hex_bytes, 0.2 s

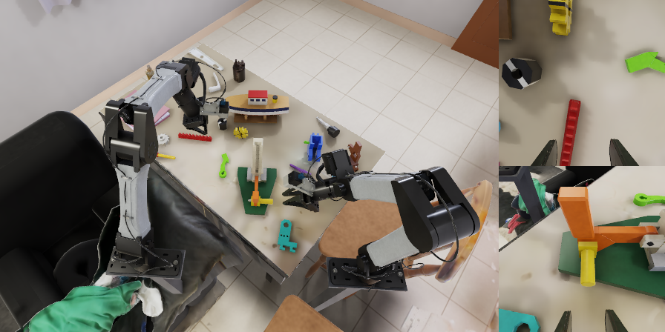R 108 803 382, -84 54 3, 4 0 100, 28. L -155 765 630, 27 96 2, 2 2 -100, 42. Camera 857, 0 85 53, 100 1 0

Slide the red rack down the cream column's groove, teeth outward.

800800800800800800B0C79F79D7D97B769B8D1882
